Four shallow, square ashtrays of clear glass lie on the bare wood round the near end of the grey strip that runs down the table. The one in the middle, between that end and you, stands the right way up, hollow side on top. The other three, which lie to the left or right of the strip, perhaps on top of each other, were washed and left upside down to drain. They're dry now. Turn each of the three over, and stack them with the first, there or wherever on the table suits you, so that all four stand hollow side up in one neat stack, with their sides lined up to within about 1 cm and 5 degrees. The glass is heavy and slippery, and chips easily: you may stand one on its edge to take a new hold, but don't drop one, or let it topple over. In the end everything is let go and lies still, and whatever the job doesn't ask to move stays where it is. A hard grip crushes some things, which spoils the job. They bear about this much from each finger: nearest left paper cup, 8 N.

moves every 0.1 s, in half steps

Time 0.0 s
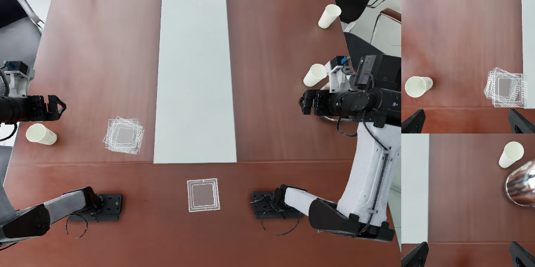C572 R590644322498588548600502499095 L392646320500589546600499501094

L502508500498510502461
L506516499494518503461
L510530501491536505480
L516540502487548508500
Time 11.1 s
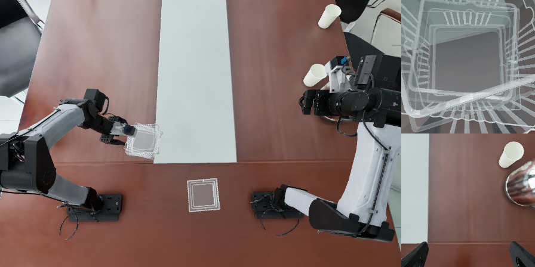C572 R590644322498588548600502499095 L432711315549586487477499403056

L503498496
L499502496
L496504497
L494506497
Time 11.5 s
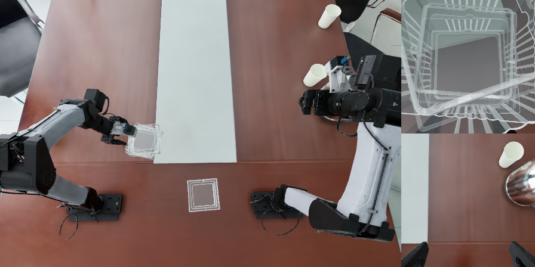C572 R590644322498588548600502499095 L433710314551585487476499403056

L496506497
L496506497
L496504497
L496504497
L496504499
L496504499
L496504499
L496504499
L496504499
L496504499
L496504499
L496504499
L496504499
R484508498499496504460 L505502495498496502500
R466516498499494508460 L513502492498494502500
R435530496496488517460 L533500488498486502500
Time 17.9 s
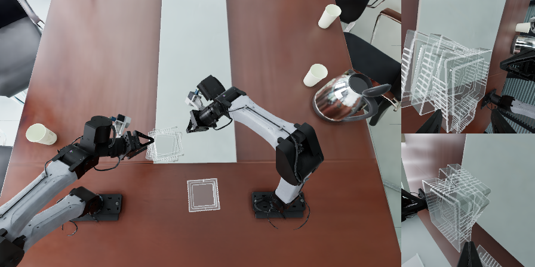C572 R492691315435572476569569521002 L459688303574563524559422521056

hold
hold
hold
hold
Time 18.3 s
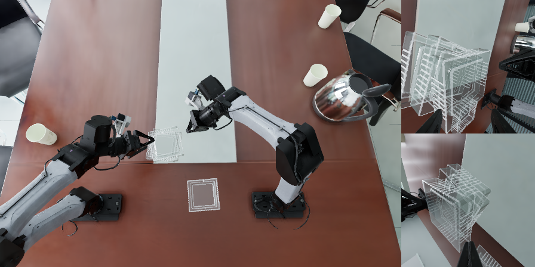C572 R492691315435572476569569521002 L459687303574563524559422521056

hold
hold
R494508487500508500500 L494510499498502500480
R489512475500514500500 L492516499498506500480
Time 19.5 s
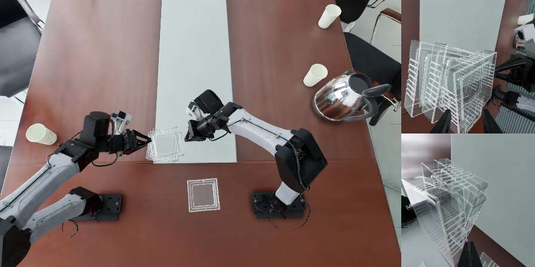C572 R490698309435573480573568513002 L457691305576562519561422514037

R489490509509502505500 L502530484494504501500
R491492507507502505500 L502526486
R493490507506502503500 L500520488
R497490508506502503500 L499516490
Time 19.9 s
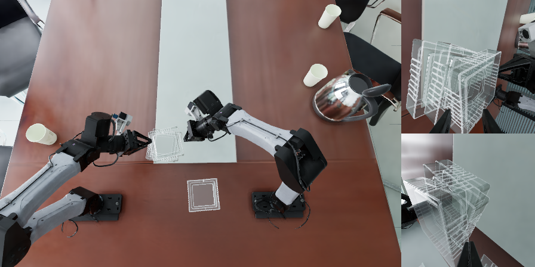C572 R489698309434573481572568513002 L457692305576563519561422515037

R497490508506500503500 L498516488
R497490508506500503500 L498516488
R497490508506500503500 L498516488
R497490506506500503500 L499512490
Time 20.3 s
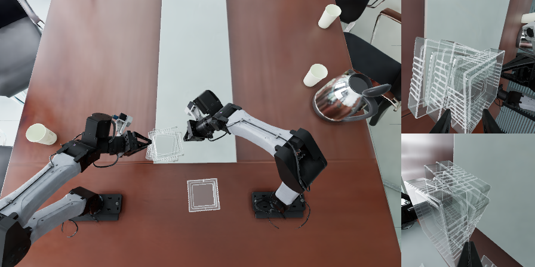C572 R489698309434573481572568513002 L457694304575563518561423515037

R499490506 L501506494
R501490504 L501502496
R500492502
R500492500
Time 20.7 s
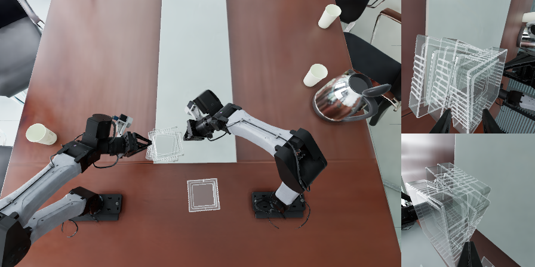C572 R488698310434573482572568514002 L457694304576563517561422516037

R500492500
R500492500
R500494500
hold
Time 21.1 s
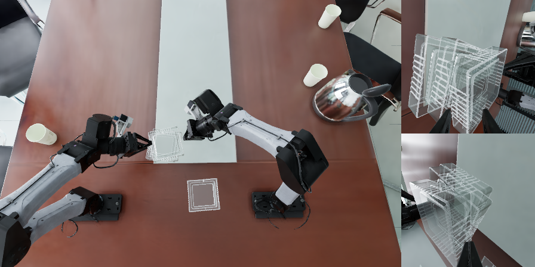C572 R488697310433573483571569515002 L457694303576563517561422516037

hold
hold
R496502499 L508500501
R490504497 L514502502
R481504496 L521500507
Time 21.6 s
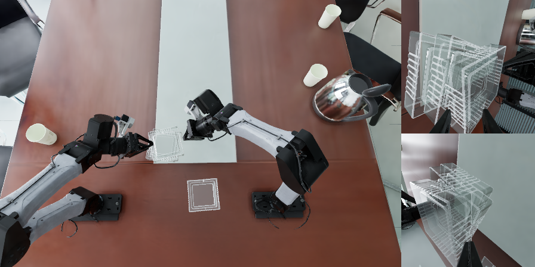C572 R488697309433573483571569516002 L459694303577562516561422514037

R475502495 L522502511
R473500495 L520500516
R472500500 L519494520502494502500
R466498502 L505490520504492501500
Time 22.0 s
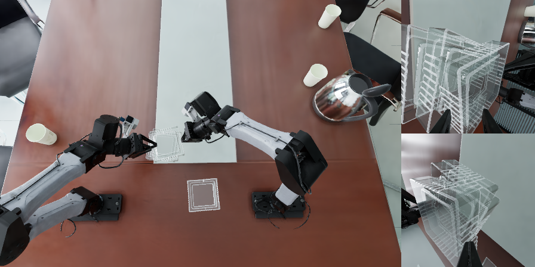C572 R486697308434573483571568517002 L461695302576563514561422516037

R454494502 L492488519504494501500
R445496497 L482486514506494499500
R437496494 L473486512506496499500
R432496491497498506500 L471484506506498499500
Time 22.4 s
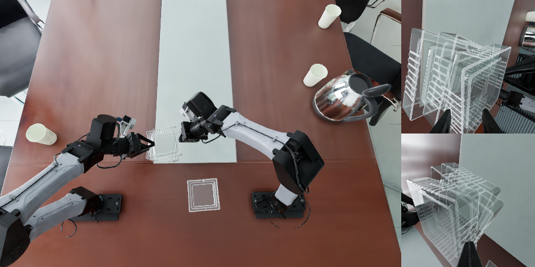C572 R484697308436576485574565515002 L458696303575564516562424519037

R432494491497498508500 L472484500508502497500
R432494491497498508500 L473484495506504497500
R432496489497498508505 L475486493505506495500
R440496492497498510505 L492470499512512496500
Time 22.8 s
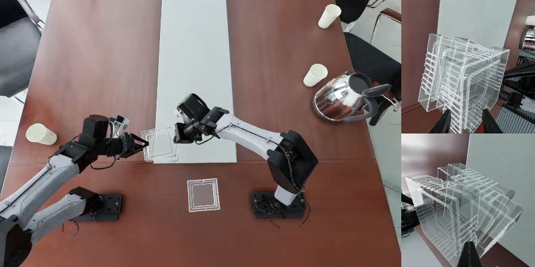C572 R479697307437576485575565515002 L453695303574565518562424519037

R449498494497498510500 L509454505518520496500
R457500495495498511500 L519446508517518504500
R459502497497496510500 L524438513511512509500
R461504497497496510500 L528436517508508515500
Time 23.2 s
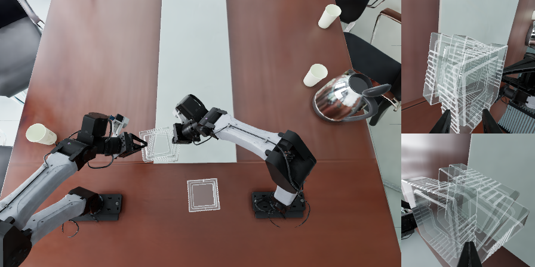C572 R478698307437576486575565514002 L453693302570570515568429515037

R461506497497496510500 L533434518506506517500
R461506495497494510500 L537434519504504518500
R459506495496494513500 L539436521502502518500
R459504493496494515500 L545438522501500520500
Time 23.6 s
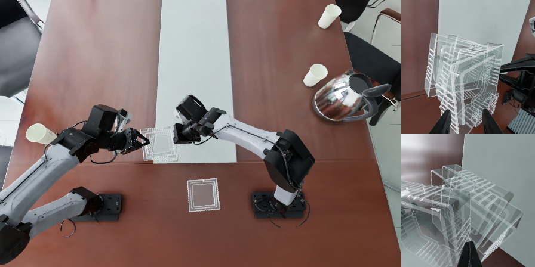C572 R478700307439578486577563513002 L455688303558581512579441516037

R457500493496494517500 L547444522497498525500
R457496493498492516500 L549450522498498529500
R457492493498492518500 L549456522496496531500
R455488492498492518500 L537468519499496520500
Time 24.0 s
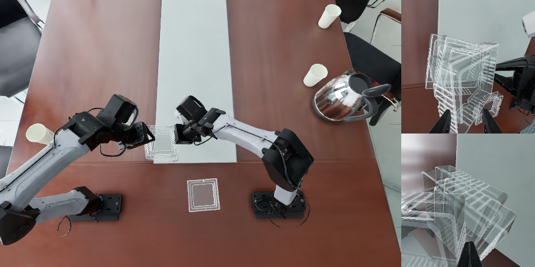C572 R479701307440579486578561513002 L460682304540591507590459517037

R455486492499492520500 L533478518499494520500
R457486491499492520500 L535480518498494518500
R457486491499492520500 L537478519500496516500
R459486493499492520500 L539476519502496512500
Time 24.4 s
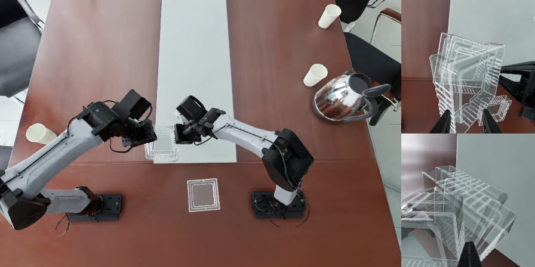C572 R479701307440579486578561513002 L462681305525597504595475519037

R461488493499492520500 L541478519503496508500
R463488493499492520500 L541478521503496506500
R465488492498492518500 L543480521503496506500
R467490494498492518500 L545482520501496506500
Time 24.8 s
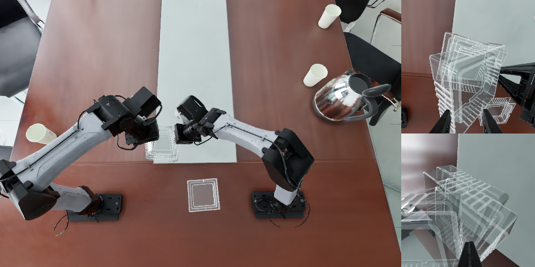C572 R479701307439578486577563512002 L463679305515599502597485520037

R467490494500492516500 L543486521502498504500
R467490494500492516500 L537490519
R467490494500492516500 L533494518505498493500
R467490494500492516500 L533496518507498491500
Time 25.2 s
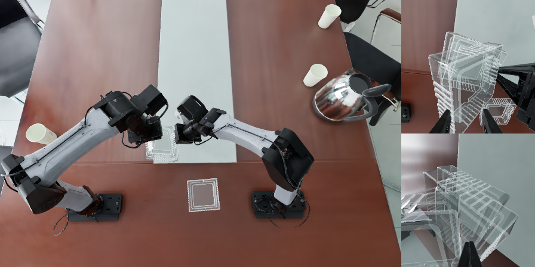C572 R479701307439578486577563512002 L464678305511599500597489521037

R467490494500492516500 L533496518507498491500
R467490494500492516500 L533496518507498491500
R467490494500492516500 L533496518507498489500
R467490494500492516500 L533496518507498489500
R467490494500492516500 L533496518507498489500
R481492496500492516500 L539494519505498495500
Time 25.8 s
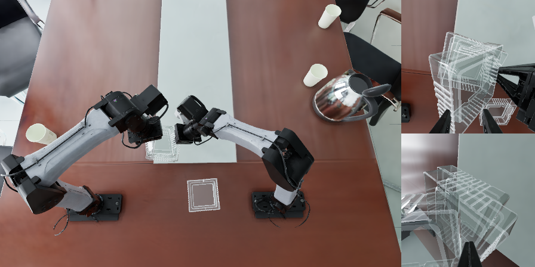C572 R479701307438577485576563512002 L464678305511599501597489521037

R494494499498492518500 L545492518504498499500
R496496499498492518500 L551492520502498504500
R496496499498494516500 L551496520501498506500
R494498499498494514500 L542500517501496506500
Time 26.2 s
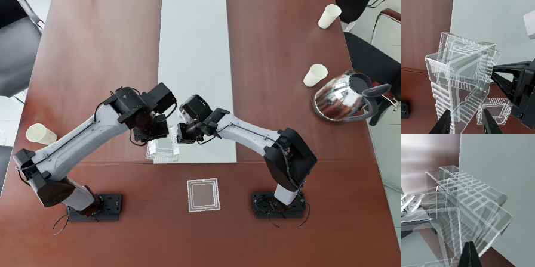C572 R480701308434574485573567513001 L469676306506600500598494521037

R496500497498494514505 L538502515
R500500498498494512500 L536502514
R504500498498496512500 L536502512500498498500
R508500499497496510500 L534502512
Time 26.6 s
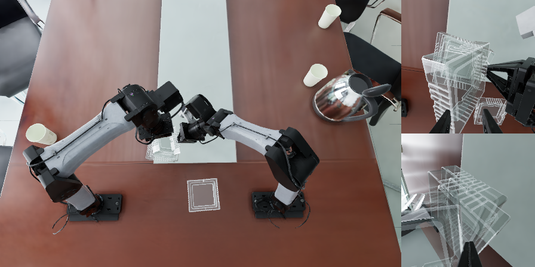C572 R481701308431571484569571514002 L472675307506600500598494521037

R510500499497496508500 L532504510499498496500
R508500497497496506500 L527504509501496494500
R505500495497496504500 L525504507501496492500
R505500495 L529502508501496490500
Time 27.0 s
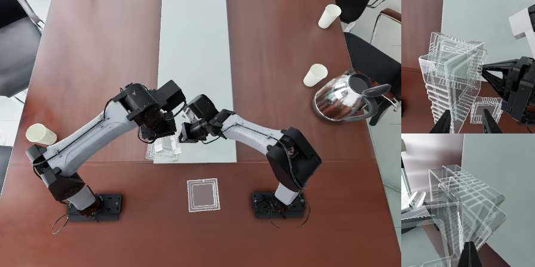C572 R482701308430569483568572514002 L474674307508600501597492522037

R503500496 L533502508502496488500
R503500496 L531502508502498488500
R501500496 L531502508502498486500
R499500494 L531502508502498486500
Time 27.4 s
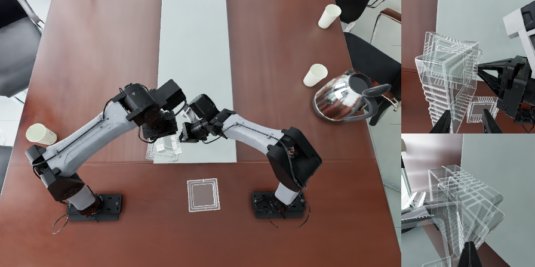C572 R483701309429569483567573514002 L476674308512599501597488522037

R499500494 L525504507502498488500
R499500496 L519506506501498492500
R498500496 L513508504
R498500496 L508510503
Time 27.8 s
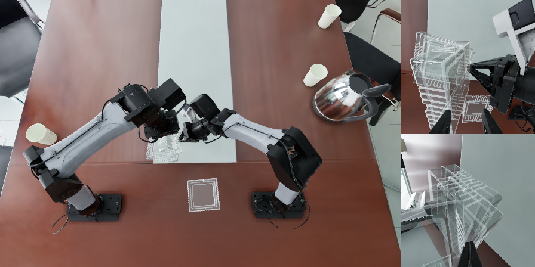C572 R483701309429569483567573514002 L479673308516599503596484522037

R498500496 L506510501
R498500496 L504510501
R498500496 L504512501
L504512501
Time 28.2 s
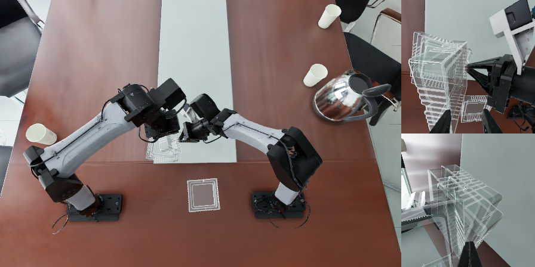C572 R483701309429569483567573514002 L479673309517598503596482522037

L500512500
L496512501
L492514499497498506500
L488514498497498508500
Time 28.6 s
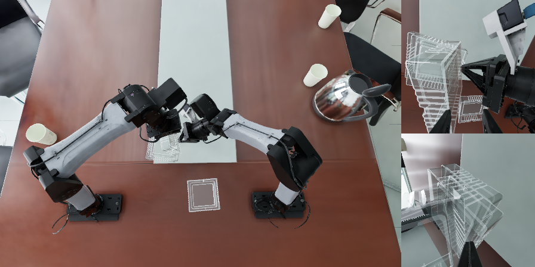C572 R483701309429568482567573514002 L481672309520598503596480522036

L488514498497498508500
L488514498497498508500
R500500500 L496514499496498513500
L504514499496498515500
L504512499494498515500
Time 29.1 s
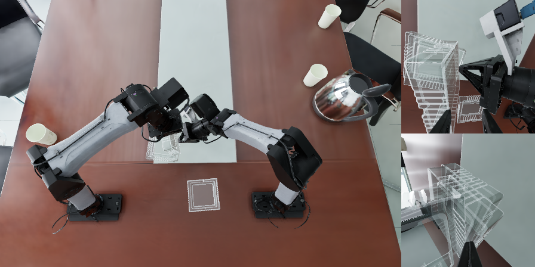C572 R483701308429568481567573513002 L483673309520598503596480522036

L502512498494498517500
R501502504 L494512499494498519500
R501504506 L490510497494498519500
R503504508 L483508496496498519500
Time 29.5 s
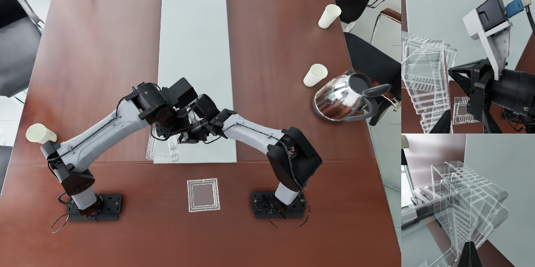C572 R483701307428567480565574514002 L487674310518598502596481521036

R501506506 L479506497498496512500
R499506506 L486508498499496506500
R499506506 L486508498
R501506506 L483510496499498506500
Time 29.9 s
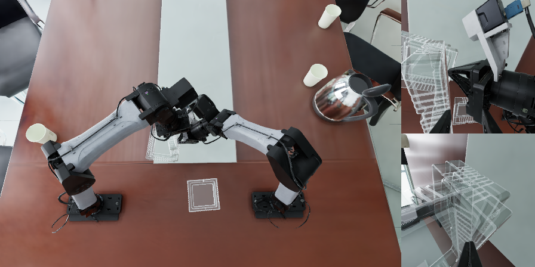C572 R482700307428567480565574514002 L487674310518598503596481522036

R501506508 L483510496499498506500
R503506508501504496500 L483510496497498508500
R503506508 L483510496497498508500
R501506508 L483510496497498508500
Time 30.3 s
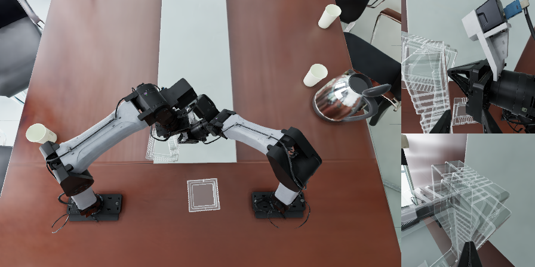C572 R482701307428567481565574514002 L487674310519598503596481522036

R501504508 L483510496497498508500
R501504506 L481510496497498508500
R501502504 L481510494497498510500
L479510495495498511500
